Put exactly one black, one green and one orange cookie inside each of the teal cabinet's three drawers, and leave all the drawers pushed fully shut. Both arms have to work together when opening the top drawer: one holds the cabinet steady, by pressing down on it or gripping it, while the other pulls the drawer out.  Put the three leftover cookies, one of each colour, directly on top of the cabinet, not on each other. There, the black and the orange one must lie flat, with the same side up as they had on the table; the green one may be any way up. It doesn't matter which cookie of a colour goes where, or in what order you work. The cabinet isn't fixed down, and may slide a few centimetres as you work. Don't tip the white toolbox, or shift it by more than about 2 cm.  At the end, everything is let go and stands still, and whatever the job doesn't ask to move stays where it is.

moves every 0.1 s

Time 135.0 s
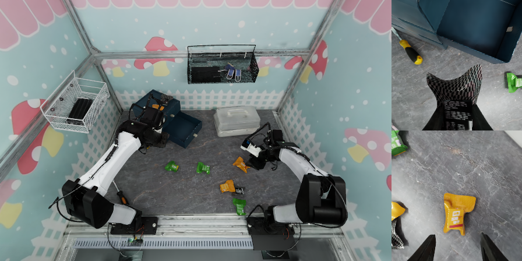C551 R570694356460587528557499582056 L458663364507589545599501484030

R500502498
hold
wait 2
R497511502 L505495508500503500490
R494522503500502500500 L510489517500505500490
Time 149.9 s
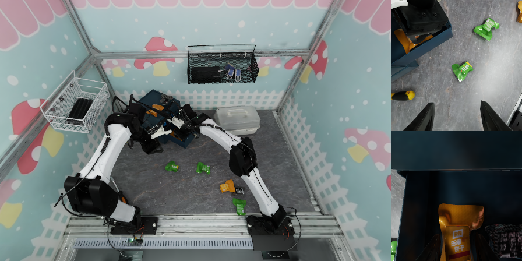C551 R474687396448579532553500585043 L458663356539590519545500411057

R502485500501500501500
R504469500502500504500
R505456501503500505500
R508445499504501506500
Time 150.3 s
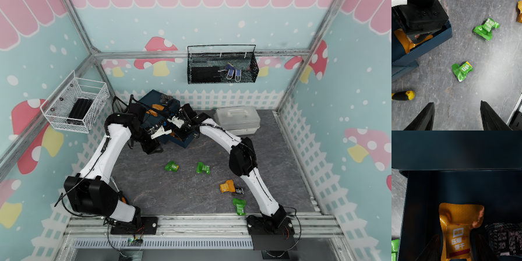C551 R474685396448579532553500585043 L458663356539590519545500411057

R511432497505501508500
R514427494505502508500
R520429485504505507500
R524434477503508505500
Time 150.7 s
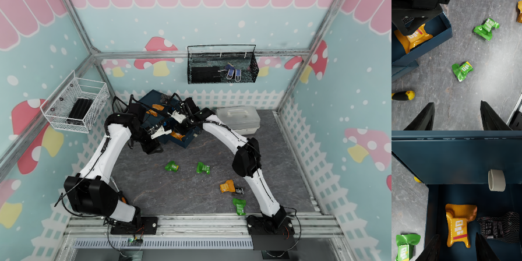C551 R476672394445576535554500584043 L458663356539590519545500411057

R530443471501511503500
R523457480501509502500
R521464477500510501500
R523469475499511499500
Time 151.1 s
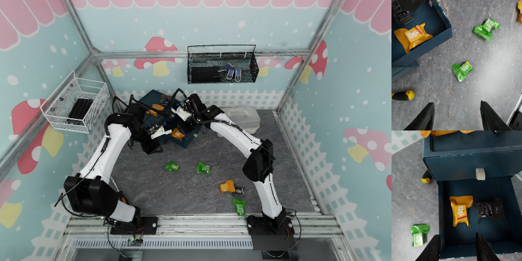C551 R482661387447575540560500580043 L458663356539590519545500411057

R529469468498512498500
R525467475500510500500
R527467473501511500500
R530472471500513500500
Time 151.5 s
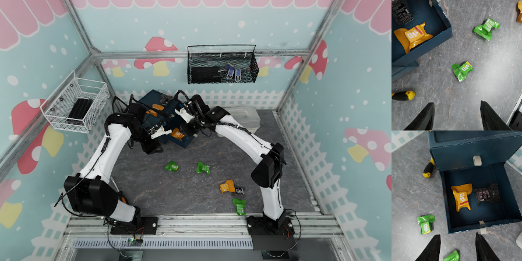C551 R488655379453577543566499575043 L458663356539590519545500411057

R535477465498514498500
R528479473499512500500
R529481474500512500506 L506503499500503500500
R532488472499514500506 L512507499500505500500
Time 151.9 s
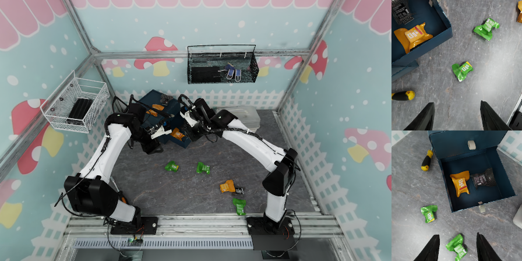C551 R495652370459579545573499568047 L458663357539590519545500410057

R536493465498515499500 L517510499500507500500
R528490473500512500500 L514510498500506500500
R526490477501512501500 L517513498500507500500
R526494480501512501500 L522515498500509500500
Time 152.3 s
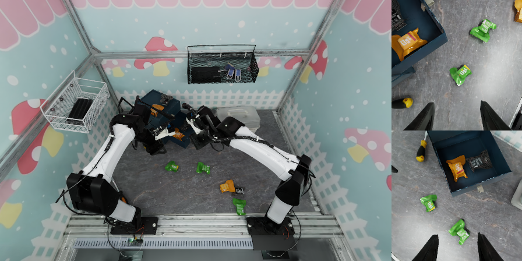C551 R502653361465581546579499561049 L462665356540590517539500408057

R528501476500513500500 L528518497500512500500
R528499474500513500500 L530519497500513500500
R530501472500514501500 L532520498500514500500
R533505471500515501500 L535521498501515500500
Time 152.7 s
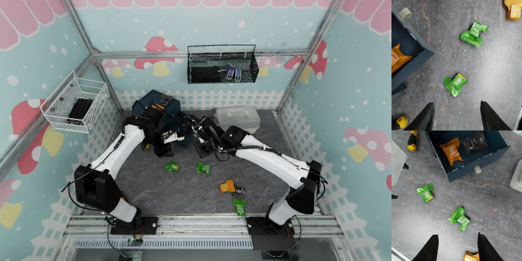C551 R508657352471583547584499554049 L472671356541591511527499404057

R535510469500516500500 L537523497501516499500
R527504480501513501500 L526517497501512499500
R526505481501513501500 L526516498501512499500
R528508480501514501500 L530516498501513499500
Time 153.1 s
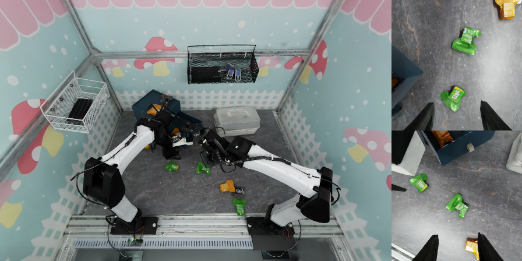C551 R514662343477585548589499545049 L480677355542591506514499401057

R532514473500514500500 L536521497500515499500
R526507480501512501500 L529516496500512498500
R527507481501513501505 L529513498501512498500
R528510479501514501505 L532512498502514497500
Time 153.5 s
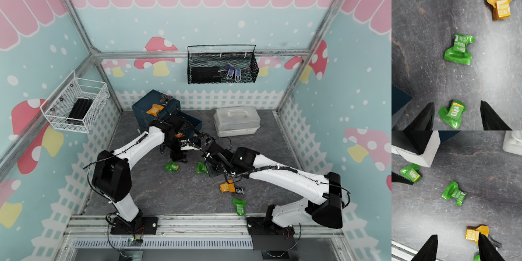C551 R520668335481586548593499538052 L489684354541591500502499400057

R533516473500515500500 L538516497501516497500
R528510481500512500500 L532511497501513497500
R527508484501513500500 L529508498501512496500
R526508485501513500500 L528506499501512496500
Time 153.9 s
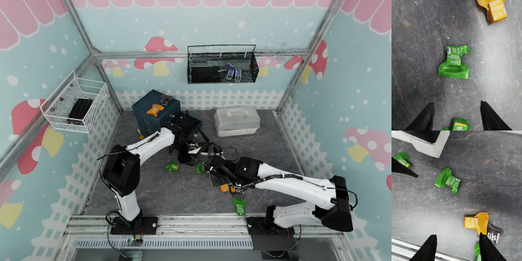C551 R526673328486587547596500530053 L497689354540592494490498401057

R531515477500513499500 L535510499501514496500
R535517474500514499500 L540516496500516497500
R537518473500516499500 L542517493500517497500
R529511482501513500500 L531510494500513497500
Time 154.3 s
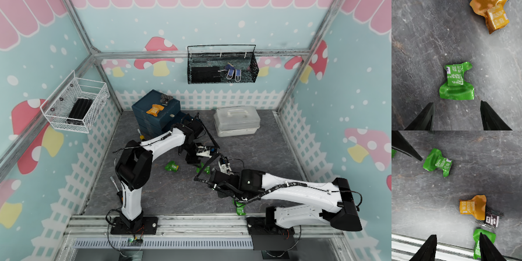C551 R532679318490588546598499522053 L508696353539592489476499403057

R530512483501514500500 L518502496500508496500
R531514481501515500500 L508497497499505496500
R535518475501515499500 L506495498499503497500
R530512483501513498500 L505495498499502497500
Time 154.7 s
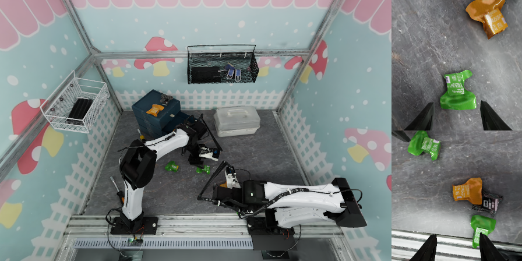C551 R538685310494590544599500514053 L511696353539591488471500404057

R531512485501514499505 L504496497499502497500
R530511487502514499505 L503499496
R531514484501513499500 L502499497
R529511487502513498500 L501500498
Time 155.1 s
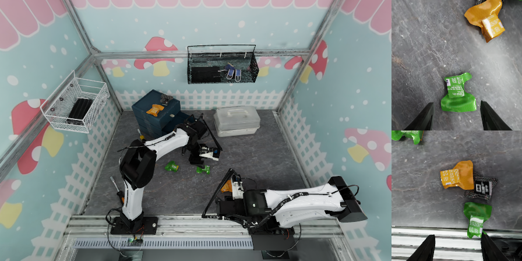C551 R543690304498590543600500505057 L512695353541590487470500405057

R526508491502512499500
R524506493502510499500
R523505495501509498500
R521504497501507498500
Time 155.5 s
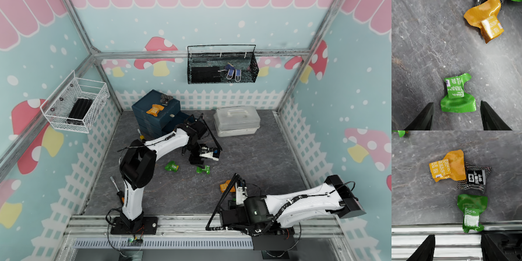C551 R546693300499590543600502498057 L512695352542590487470500405057

R520504497501506497500
R520504497501505497500
R520503497501505497500
R520503498501505497500
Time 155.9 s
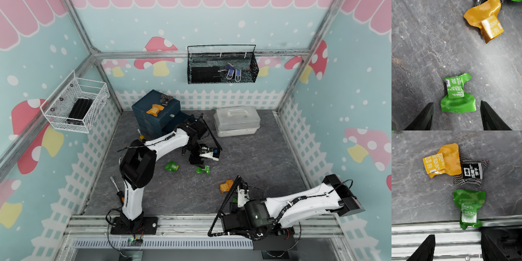C551 R547694298500591542600502495057 L512695352542590487470500405057

R519501500501505497500
R517500502502504496500
R516499504502503496500
R515499504502502496500
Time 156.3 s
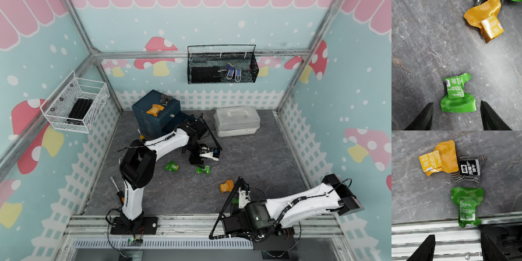C551 R548695297500591542600503493057 L512695352542590487470500405057

R515499505502501496500
R515499505502501495500
R514499504502501496500
R509498504502501497500
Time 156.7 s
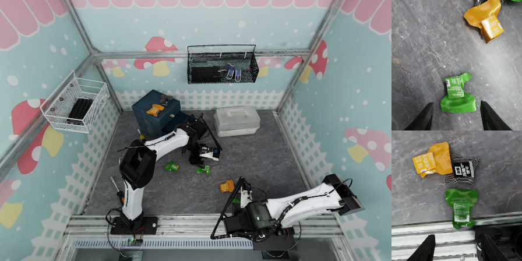C551 R551695298503591542600500492057 L512695352542590487470500405057

R506499503
R502499502
hold
R499499502
